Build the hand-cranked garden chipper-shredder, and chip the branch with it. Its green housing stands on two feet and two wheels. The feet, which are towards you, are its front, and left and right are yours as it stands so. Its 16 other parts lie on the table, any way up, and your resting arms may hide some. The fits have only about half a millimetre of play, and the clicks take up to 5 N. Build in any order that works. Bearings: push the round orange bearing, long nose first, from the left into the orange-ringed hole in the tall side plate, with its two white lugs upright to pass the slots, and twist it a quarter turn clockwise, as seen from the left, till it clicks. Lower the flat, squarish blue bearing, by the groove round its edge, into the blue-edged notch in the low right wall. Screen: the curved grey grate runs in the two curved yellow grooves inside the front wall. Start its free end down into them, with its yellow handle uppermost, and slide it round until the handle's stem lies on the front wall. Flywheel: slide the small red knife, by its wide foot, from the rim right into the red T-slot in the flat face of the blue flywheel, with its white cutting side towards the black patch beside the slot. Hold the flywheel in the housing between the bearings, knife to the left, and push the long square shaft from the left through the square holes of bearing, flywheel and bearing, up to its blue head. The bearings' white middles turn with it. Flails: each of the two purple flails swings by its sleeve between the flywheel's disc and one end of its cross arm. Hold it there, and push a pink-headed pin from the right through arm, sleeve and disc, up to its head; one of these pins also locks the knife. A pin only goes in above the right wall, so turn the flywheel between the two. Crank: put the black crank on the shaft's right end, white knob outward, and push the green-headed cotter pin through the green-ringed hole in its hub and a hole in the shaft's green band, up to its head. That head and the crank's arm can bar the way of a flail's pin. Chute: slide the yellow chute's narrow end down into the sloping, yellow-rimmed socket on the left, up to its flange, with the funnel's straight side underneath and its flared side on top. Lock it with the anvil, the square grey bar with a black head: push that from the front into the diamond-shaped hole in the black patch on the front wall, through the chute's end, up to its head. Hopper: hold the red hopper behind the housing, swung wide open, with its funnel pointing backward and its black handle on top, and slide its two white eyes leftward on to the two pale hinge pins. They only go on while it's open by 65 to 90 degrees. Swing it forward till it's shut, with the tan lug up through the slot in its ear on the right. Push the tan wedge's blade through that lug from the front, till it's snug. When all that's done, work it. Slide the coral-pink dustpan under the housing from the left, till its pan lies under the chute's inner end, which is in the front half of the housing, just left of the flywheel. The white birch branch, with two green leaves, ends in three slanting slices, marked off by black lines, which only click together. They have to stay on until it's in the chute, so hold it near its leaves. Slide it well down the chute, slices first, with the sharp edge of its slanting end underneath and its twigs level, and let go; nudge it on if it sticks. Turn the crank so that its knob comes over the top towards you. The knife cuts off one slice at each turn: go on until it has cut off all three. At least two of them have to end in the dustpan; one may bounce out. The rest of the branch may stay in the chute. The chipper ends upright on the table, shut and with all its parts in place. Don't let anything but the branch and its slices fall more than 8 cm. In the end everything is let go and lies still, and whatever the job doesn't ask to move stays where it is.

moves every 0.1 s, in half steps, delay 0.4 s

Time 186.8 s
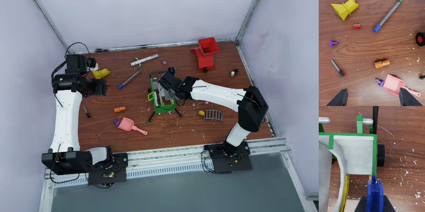C563 R517706377492583555599499516014 L433675363503588548600500494062

R500494498
R500494498
R500494498
R500494498
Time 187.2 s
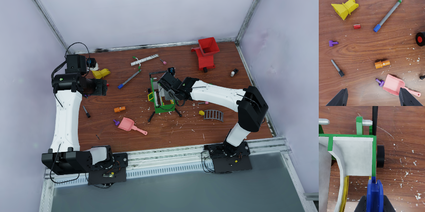C563 R517706377492582556599499516014 L433675363503588548600500494062

R500494498
R500496500
hold
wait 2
R500502500502500500490
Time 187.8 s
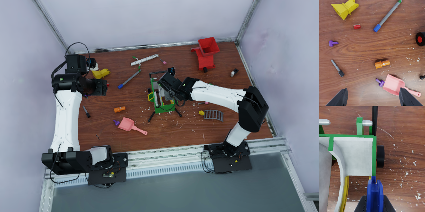C563 R517706377491582557599499516014 L433675363503588548600500494062

R500504500504498500490
R500504500
R500504500
R500506500
R500506500
R500506500
